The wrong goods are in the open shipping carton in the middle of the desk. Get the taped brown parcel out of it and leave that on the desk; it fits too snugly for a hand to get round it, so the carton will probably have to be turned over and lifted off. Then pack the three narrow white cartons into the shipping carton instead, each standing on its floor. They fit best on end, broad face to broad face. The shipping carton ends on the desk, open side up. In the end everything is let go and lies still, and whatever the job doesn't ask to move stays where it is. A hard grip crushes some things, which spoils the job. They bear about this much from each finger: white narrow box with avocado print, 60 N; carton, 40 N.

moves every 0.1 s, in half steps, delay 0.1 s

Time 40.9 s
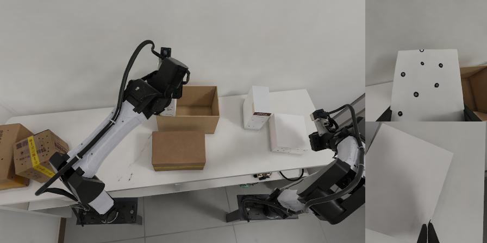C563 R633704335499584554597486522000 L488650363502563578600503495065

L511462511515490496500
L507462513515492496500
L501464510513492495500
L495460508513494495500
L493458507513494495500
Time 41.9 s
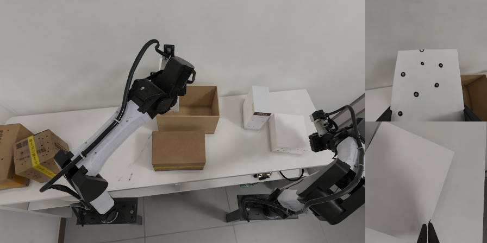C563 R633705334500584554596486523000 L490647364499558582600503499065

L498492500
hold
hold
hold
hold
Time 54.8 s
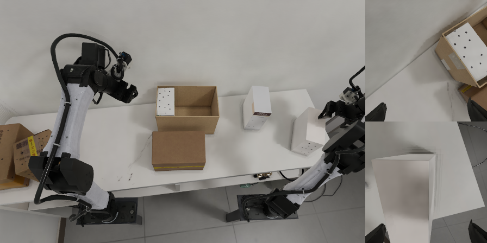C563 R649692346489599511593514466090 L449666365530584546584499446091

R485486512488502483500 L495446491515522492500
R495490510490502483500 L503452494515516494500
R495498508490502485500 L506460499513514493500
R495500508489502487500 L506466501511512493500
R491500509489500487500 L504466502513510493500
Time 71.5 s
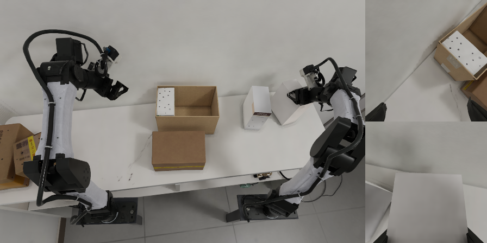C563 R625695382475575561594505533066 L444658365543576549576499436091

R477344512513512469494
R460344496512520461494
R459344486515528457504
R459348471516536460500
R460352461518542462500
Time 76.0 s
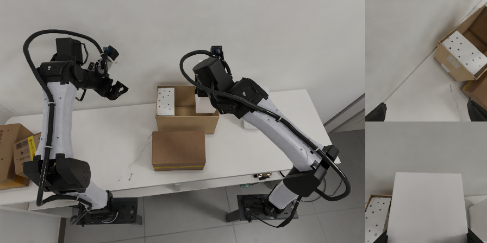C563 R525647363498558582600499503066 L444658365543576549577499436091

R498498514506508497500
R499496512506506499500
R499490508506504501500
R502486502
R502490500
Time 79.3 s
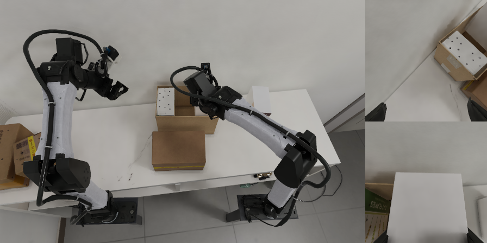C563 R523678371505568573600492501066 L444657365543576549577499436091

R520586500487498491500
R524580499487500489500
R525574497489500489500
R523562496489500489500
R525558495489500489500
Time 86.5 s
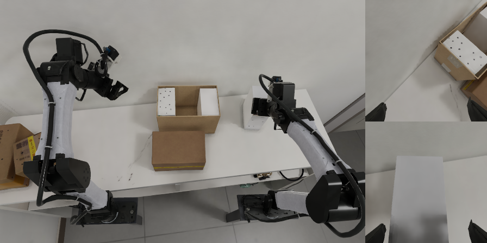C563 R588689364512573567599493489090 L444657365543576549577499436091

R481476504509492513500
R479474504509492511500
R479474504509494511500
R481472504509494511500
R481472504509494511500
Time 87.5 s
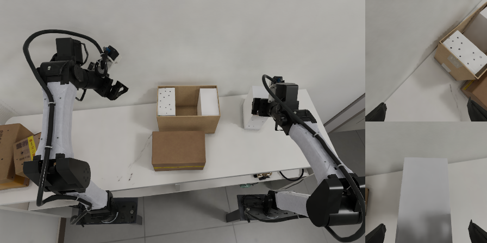C563 R586688364506573569600499493090 L444657365543576549577499436091

R499488506
R499488506
R499488506
R500492504
hold
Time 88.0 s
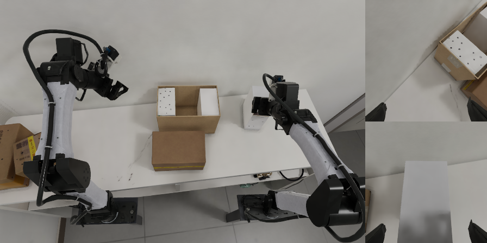C563 R586687364506572569600500492090 L444657365543576549577499436091

hold
hold
R501512512
R501524526
R502542538
R504562541492500499500
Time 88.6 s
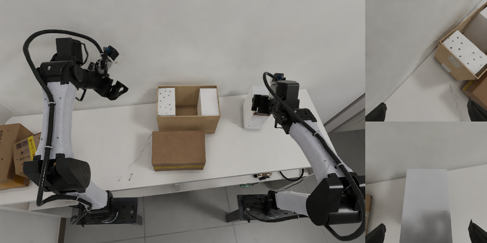C563 R586687368506569572600500492090 L444657365543576549577499436091

R506562537492500499500
R508558533492500497500
R508542519492500497500
R509532507492500497500
R508518503
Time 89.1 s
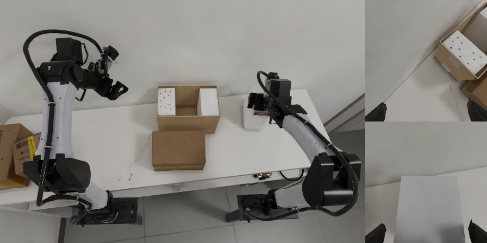C563 R585694374506571571600500492090 L444657365543576549577499436091

R508516501
R508516501
R508516501
R508516503496500500494
R504512502498500500494
R502506500498498500488
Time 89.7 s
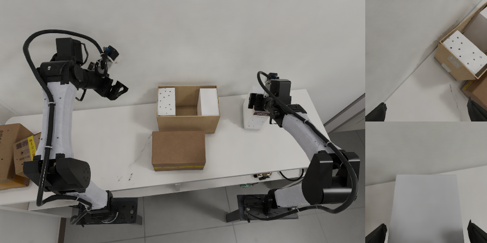C563 R587696375506571570600499492085 L444657365543576549577499436091

R500504500500498500488
R500504498500500500488
R498504498500500500488
R500488496498500500488
R500472496498500500488
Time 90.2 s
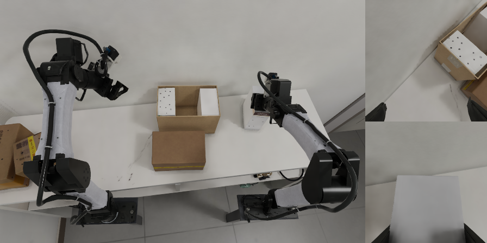C563 R586695375506571570600499493067 L444657365543576549577499436091

R500436498500500500488
R500404504504500500488
R483366508516502500494
R467346505524504499494
R449344488526506497494
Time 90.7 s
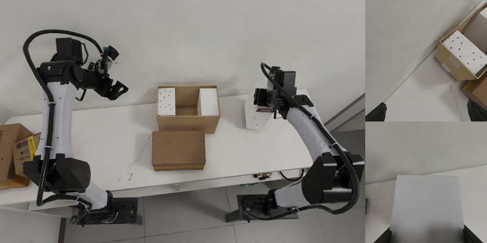C563 R586686374506575566600498493065 L444657365543576549577499436091

R438342477530508497504
R435346469530512499500
R436352461526516499500
R432362456524516501500
R428368456524518503500
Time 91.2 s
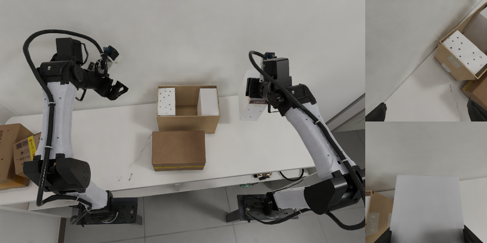C563 R570662369506569572600496495065 L444657365543576549577499436091

R434390463520516502500
R439414473518516502500
R444438482514516500500
R439454485512514499500
R433456491514512502500
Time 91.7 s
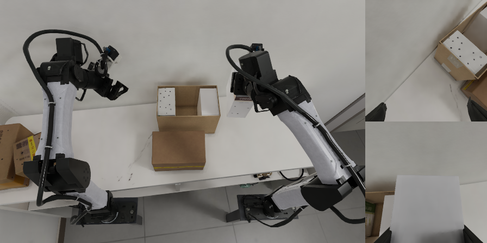C563 R552646362507565576600496494065 L444657365543576549577499436091

R431456490514510502500
R430466496514508502500
R428472500514506502500
R427480502514504500500
R427488506514502500500
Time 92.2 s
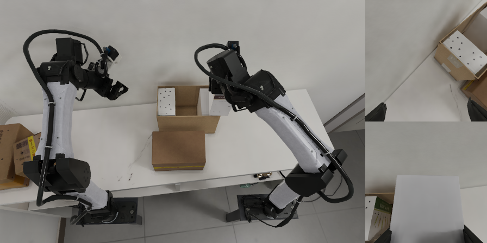C563 R534643361505562578600496496065 L444657365543576549577499436091

R427492508514502502500
R430492511514502502500
R453486507514504502500
R461486506512504503500
R465484506514504503500
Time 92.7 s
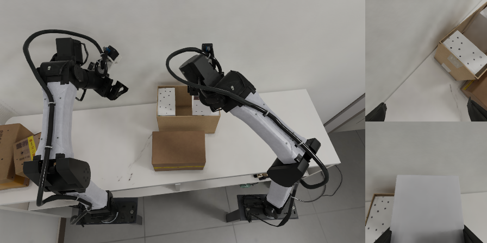C563 R518646363502561579600496501065 L444657365543576549577499436091

R463486506514502503500
R467490505512502501500
R474490503510502501500
R484484500510504501500
R486480498510504501500
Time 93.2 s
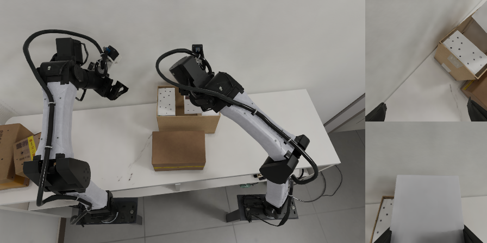C563 R512648365500559580600497502065 L444657365543576549577499436091

R486480498510504501500
R486484498510504501500
R486488498510504501500
R484488498510504501500
R488488497510504501500
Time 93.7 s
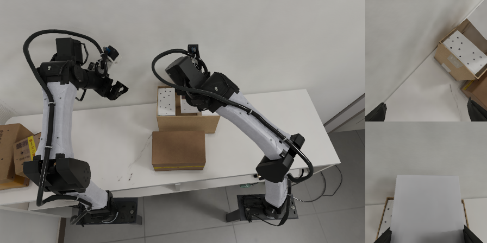C563 R509648366498559581600498503065 L444657365543576549577499436091

R494486497508504499500
R498484496508506499500
R500484496508506499500
R503484494508506499500
R503482494508506499500
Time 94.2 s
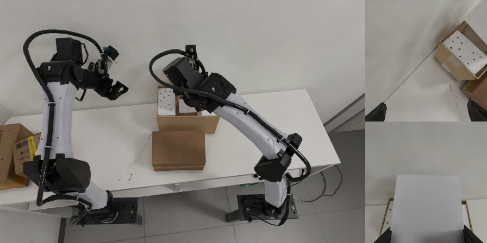C563 R507649366498558582600498503065 L444657365543576549577499436091

R502484496506504501500
R504486498504504500500
R504492500
hold
R498504500
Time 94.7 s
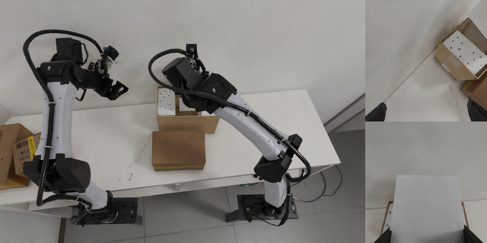C563 R508646366500555584600498501065 L444657365543576549577499436091

R496508500
R498506500
R498506500
R498504500
hold
hold
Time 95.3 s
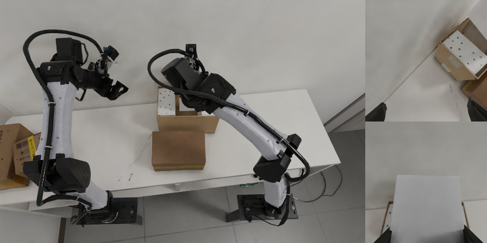C563 R508647366501555583600497501065 L444657365543576549577499436091

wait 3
R496510498500498498500
R494518495500498496500
R495532491
R504538484
R513528477
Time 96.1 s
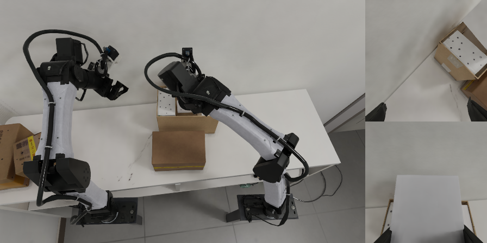C563 R505652366501556583600496502065 L444657365543576549577499436091

R519506472
R523494476508502505500
R522498482506502505500
R519514492
R516526500496500500500
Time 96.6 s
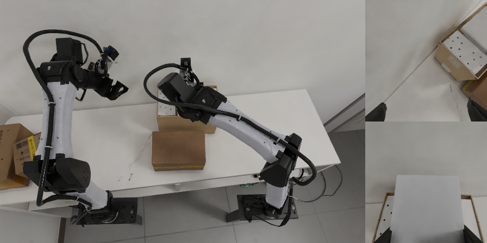C563 R505658364501555583600496502065 L444657365543576549577499436091

R515542510488500499500
R514554518482500500500
R513578528476500499500
R510600537470500497500
R507592531472498497500
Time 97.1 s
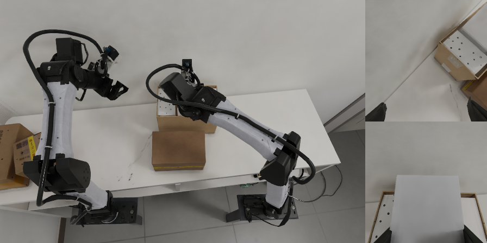C563 R506664366501560580600496502065 L444657365543576549577499436091

R505590525478498500500
R506580521483498504500
R508580517486500502500
R515588510484500496500
R513584505488500497500
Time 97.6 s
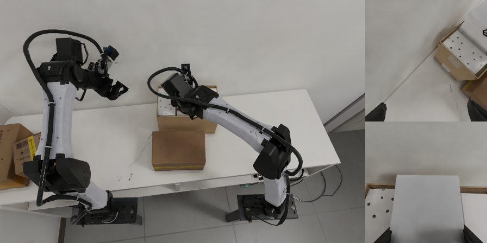C563 R505680371500568573600497503065 L444657365543576549577499436091

R514574503490500497500
R516562502492502497500
R518554504494502497500
R518542504494502497500
R520540502494502497500
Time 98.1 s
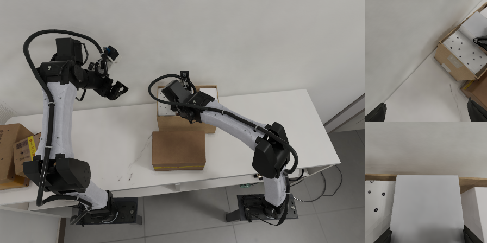C563 R505688371500569572600497504065 L444657365543576549577499436091

R520538502494502497500
R520540502494502497500
R520538502494502497500
R518540502494502497500
R518538500494502497500
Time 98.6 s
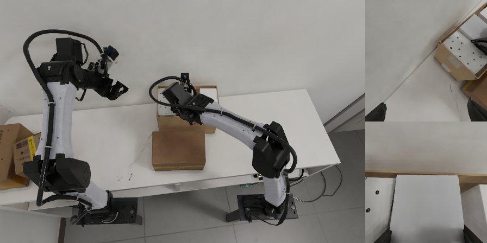C563 R505691371500569572600497503065 L444657365543576549577499436091

R518536500494502497500
R518534498494500495500
R518532498492500495500
R518532498492500495500
R518532498492500495500
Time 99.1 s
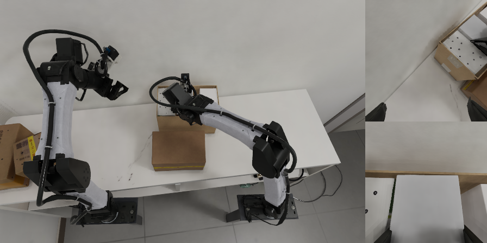C563 R505692372500569572600498503065 L444657365543576549577499436091

R514530498494500495500
R511522495494498495500
R505516494494498497500
R505514494494498497500
R503514494
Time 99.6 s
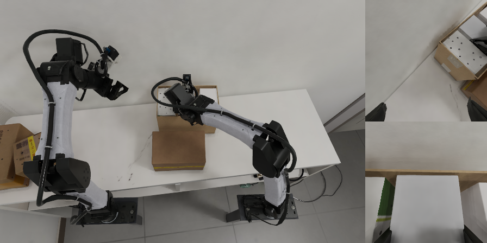C563 R507694372501570572600497501065 L444657365543576549577499436091

R503512494496498498514
R503508494496498498507
R501508494
R495508493
R495492493
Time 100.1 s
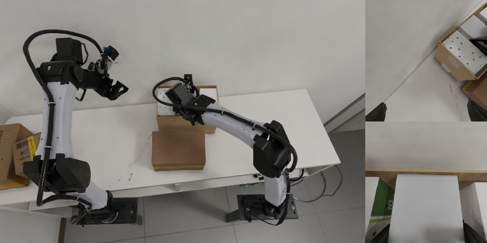C563 R508694372502570571600497501073 L444657365543576549577499436091

R495476493
R492444495
R486410500
R483372510507500507500
R480344518513500511500
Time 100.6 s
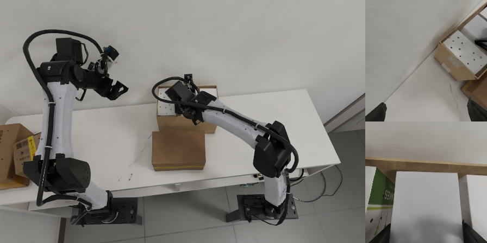C563 R510691369505575566600491503073 L444657365543576549577499436091

R495342513519500512519
R512354505521500510519
R530374497523500507510
R541368494529502507500
R545368493531504509500
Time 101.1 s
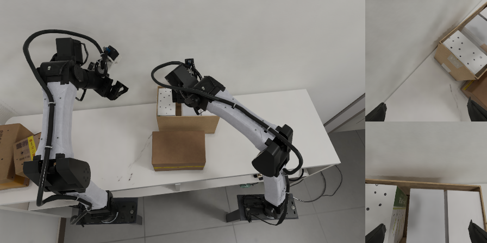C563 R510671369502573569600493505090 L444657365543576549577499436091

R547382491529504507500
R537418496522506504500
R526448501516506502500
R520462504512506503500
R518462504512506503500
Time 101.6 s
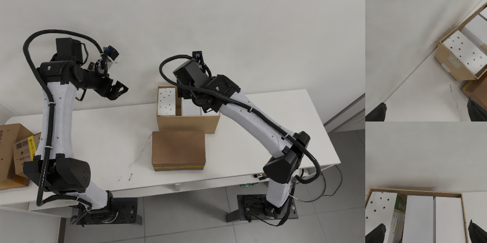C563 R514660368500566575600494505090 L444657365543576549577499436091

R516456504512506505500
R516454504512506505500
R514456503512504505500
R510460501509502507500
R506470501508502505500
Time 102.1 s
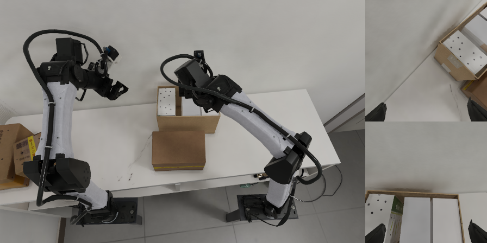C563 R516658368501564577600494503090 L444657365543576549577499436091

R502484500
R496496502
R496500502
R496502502
R496504502
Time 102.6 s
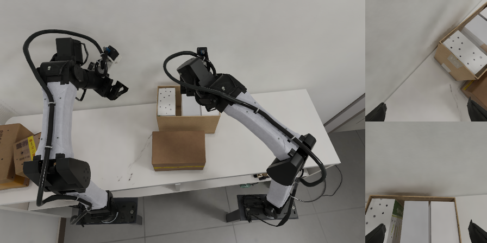C563 R517654368501562579600496502090 L444657365543576549577499436091

R496504502
R496508502
R496508502
R496508500
R496508502
R496508502
R496508502
R496508500
R496508500
R498506500
R498504500
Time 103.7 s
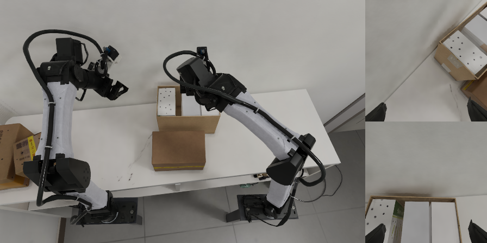C563 R517654368501561579600496502090 L444657365543576549577499436091

hold
hold
hold
hold
hold
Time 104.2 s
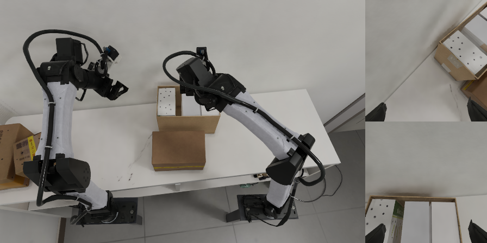C563 R517655368501562579600496502090 L444657365543576549577499436091

hold
hold
hold
hold
hold
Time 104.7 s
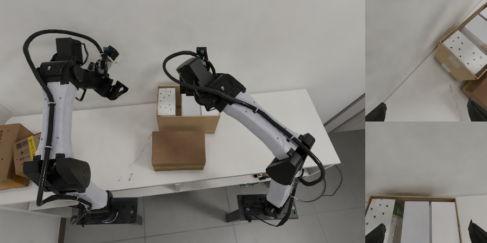C563 R517655368501562579600496502090 L444657365543576549577499436091

hold
hold
hold
hold
